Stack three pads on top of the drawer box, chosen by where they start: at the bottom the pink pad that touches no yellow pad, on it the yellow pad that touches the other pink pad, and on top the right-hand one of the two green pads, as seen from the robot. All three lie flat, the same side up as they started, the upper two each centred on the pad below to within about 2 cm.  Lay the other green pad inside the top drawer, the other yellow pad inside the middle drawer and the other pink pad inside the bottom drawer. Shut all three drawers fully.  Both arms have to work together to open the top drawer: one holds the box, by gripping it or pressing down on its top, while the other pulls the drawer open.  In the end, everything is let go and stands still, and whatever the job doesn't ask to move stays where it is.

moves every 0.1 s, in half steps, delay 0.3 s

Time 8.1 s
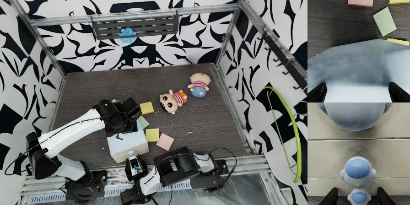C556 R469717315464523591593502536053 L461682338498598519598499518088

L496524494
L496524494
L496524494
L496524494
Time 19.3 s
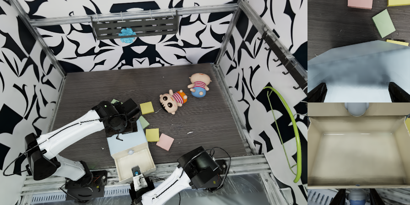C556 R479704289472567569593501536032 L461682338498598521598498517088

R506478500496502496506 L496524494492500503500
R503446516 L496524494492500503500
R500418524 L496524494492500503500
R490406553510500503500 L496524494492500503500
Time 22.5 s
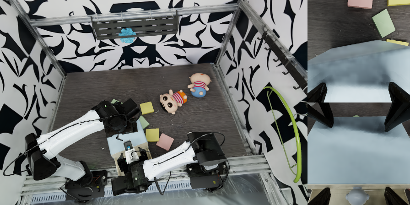C556 R470691315469556577593502537075 L461682338498598521598498517088

L496524494492500503500
L496524494492500503500
L496524494492500503500
L496524494492500503500
L496524494492500503500
L496524494492500503500
L496524494492500503500
L496524494492500503500
R500502500500500500460 L496524494492500503500
R498502500500500500460 L496524494492500503500
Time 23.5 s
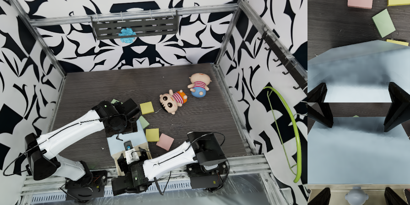C556 R470691315469556577593501537075 L461682338498598521598498517088

R498502500500500500460 L496524494492500503500
R498502500500500500480 L496524494492500503500
R502502500500500500485 L496524494492500503500
R502502500500500500485 L496524494492500503500
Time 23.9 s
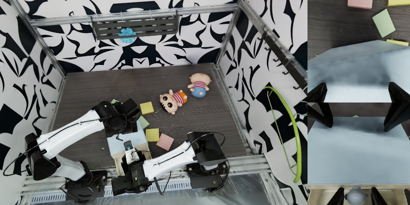C556 R470691315469556577593501537034 L461682338498598521598498517088

R502502498500500498485 L496524494492500503500
R504502494 L496524494492500503500
R510502479492500495490 L496524494492500503500
R515504463486500495490 L496524494492500503500
R524504448479502490490 L496524494492500503500
R529504432471500488490 L496524494492500503500
R531504424469500488490 L496524494492500503500
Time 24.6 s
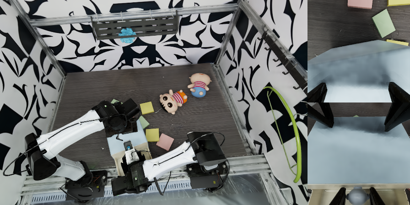C556 R470691314469556577593502536032 L461682338498598521598498517088

R534504418469500488490 L496524494492500503500
R534504416475500490490 L496524494492500503500
R534504416480502493490 L496524494492500503500
R534504416484502495490 L497524492492500503500
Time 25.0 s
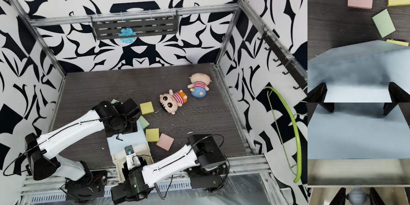C556 R473691306471564571593502536032 L461682338498598521598498517088

R534504418486502495490 L497524492492500503500
R524504440488500495490 L497524492492500503500
R520504451488502497490 L497524492492500503500
R517504459488500497490 L497524492492500503500
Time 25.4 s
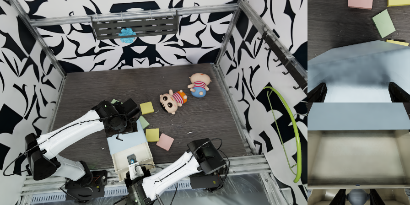C556 R477691295473568568593501536032 L461682338498598521598499517088

R515504465488500497490 L497524492492500503500
R512504473490500495490 L497524492492500503500
R510504473488500495490 L496524494492500503500
R510504473488500495490 L496524494492500503500
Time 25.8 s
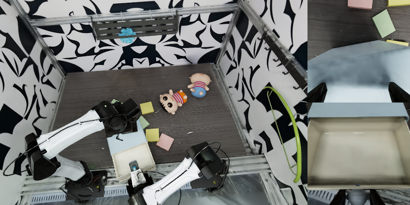C556 R479691290473568568593501536032 L461682338498598521598498517088

R512502475488500495540 L496524494492500503500
R512504475488500495540 L496524494492500503500
R512494479492500497532 L496524494492500503500
R506486496498502498506 L496524494492500503500
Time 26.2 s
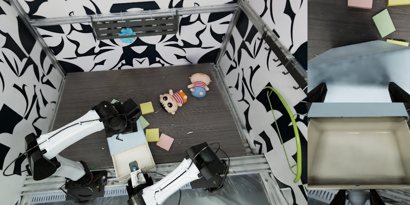C556 R479692290473569568593501536038 L461682338498598521598498517088

R503458508 L496524494492500503500
R501436512 L496524494492500503500
R501448514 L496524494492500503500
R505468516 L496524494492500503500
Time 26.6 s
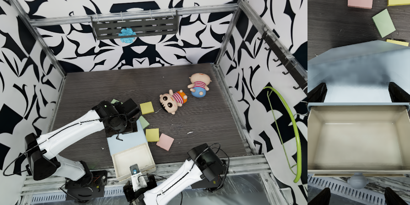C556 R480691285474573564593502536075 L461682338498598521598498517088

R507486517 L496524494492500503500
R505490514 L496524494492500503500
R501490514 L496524494492500503500
R499492512 L496524494492500503500
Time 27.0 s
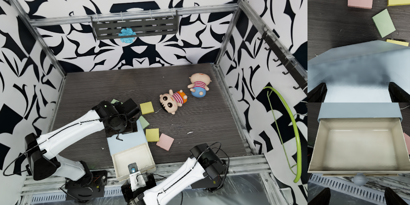C556 R480685285474573564593502536075 L461682338498598521598498517088

R499492508 L496524494492500503500
R500492506 L496524494492500503500
R500494506 L496524494492500503500
R500496506 L496524494492500503500
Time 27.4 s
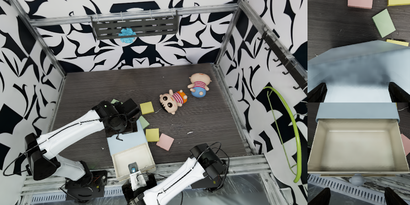C556 R481684285475573564593500536075 L461682338498598521598498517088

R498498506 L496524494492500503500
R500502504 L496524494492500503500
R500502504 L496524494492500503500
L496524494492500503500
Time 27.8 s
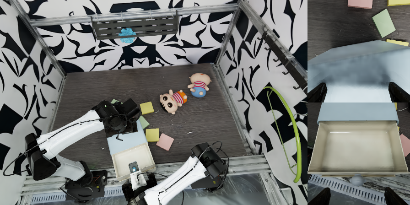C556 R481683285474572564593502536075 L461682338498598521598498517088

L496524494492500503500
L496524494492500503500
L496524494492500503500
L496524494492500503500
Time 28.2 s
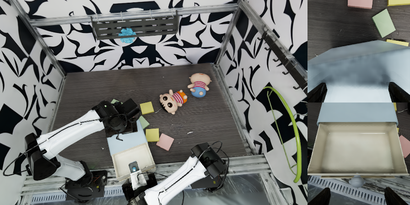C556 R481683286474572565593501536075 L461682338498598521598498517088

R505492508496494500512 L496512494492500503500
R515482519494488498512 L496502494492500503500
R525468538490478495507 L496486496494500504500
R531458548488468495500 L498470500
R525464540486468493500 L498462502
R523476540487464491500 L495454516502498496500
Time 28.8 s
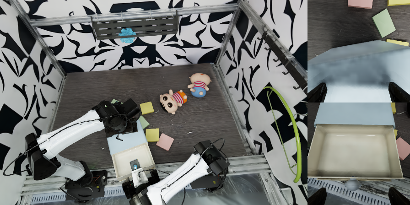C556 R483682289473572564592500539087 L461682338497598521598499517088

R521490540485458489500 L490452527506498496500
R521502538487460489500 L488456531506500496500
R519498539484456493500 L489466545508502497500
R513498539484452495500 L488476555512502497500
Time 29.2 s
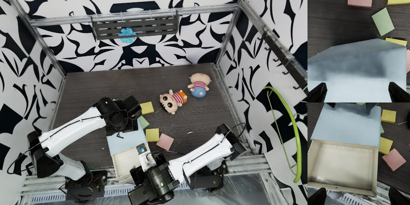C556 R489674300466575558587501550087 L462679338497598518598499518088

R509504537484454495500 L488482559512504497500
R507504537486450499500 L493492570516504497500
R504508534486444501500 L498498582518506495500
R500510532486446503500 L500502584518506495500
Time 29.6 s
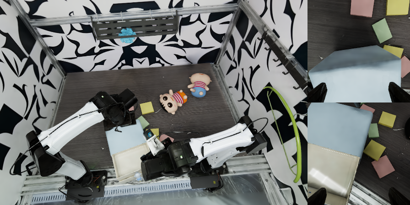C556 R498673312463579550579499561087 L459677344497598520598498521088

R492512531488440505500 L498514586520506497500
R484516531489436509500 L498526586520506499500
R480518525491438509500 L499528576518508501500
R470526522495434514500 L498534578518508503500
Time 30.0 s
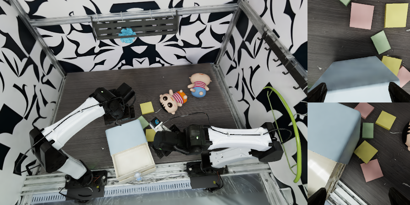C556 R506675324460582540570499571087 L458679354499597523598496521088

R458530525497432518500 L498536578520508503500
R456534525499436520500 L499534574520506503500
R450536527500436522500 L497538574520508503500
R444540526502436526500 L499540576522508504500
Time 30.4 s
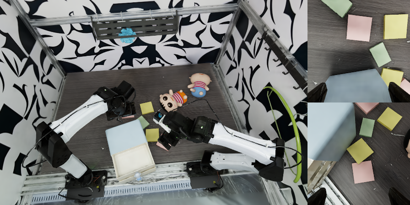C556 R511682333457585529557501582087 L458686363499596526598496520088

R444540528504438526500 L497540574522508506500
R444542530504440528500 L499542572522508506500
R440542532506438530500 L501544572522508506500
R442538530508444533500 L499538568522508506500
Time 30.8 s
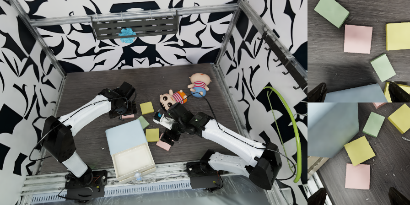C556 R512693339453587516539504592087 L457696370497595530598497517088

R442538524508448533500 L497538564520506505500
R443530518510454533500 L498534558520506503500
R445524516508460531500 L498530554518506503500
R451512511508468529500 L497518546516504503500
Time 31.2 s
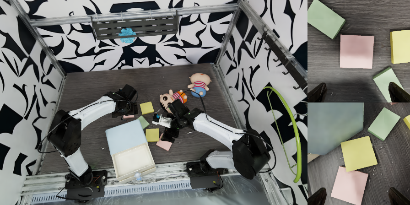C556 R510705345448586504519507598087 L457706377496594534599499514088

R451506507506476527500 L497510542516504503500
R454506503504482524500 L497506536514502503500
R456508501501486520500 L496506532512502503500
R460508497499488520500 L494508528510500503500
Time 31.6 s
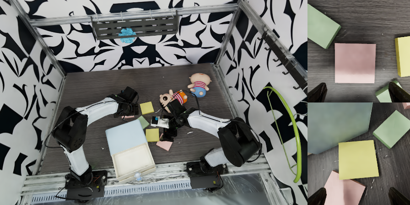C556 R507711347444583498505506600087 L457713381496593536599500512088

R460504497499490518500 L492506526510500503500
R460504495499490518500 L492504526510500503500
R460504493499490518500 L492504526510500503500
R462504493497490518500 L492504526510500503500
